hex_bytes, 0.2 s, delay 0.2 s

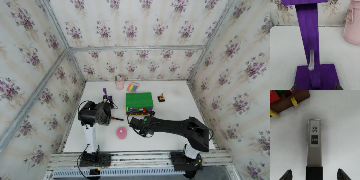R 101 806 319, 19 89 42, 91 0 -43, 66. L -250 836 576, -21 24 95, 98 3 21, 49. Camera 884, 0 77 64, 100 0 0

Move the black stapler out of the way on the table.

7F97FE84E80080080052A80680279C7FB8148097BE
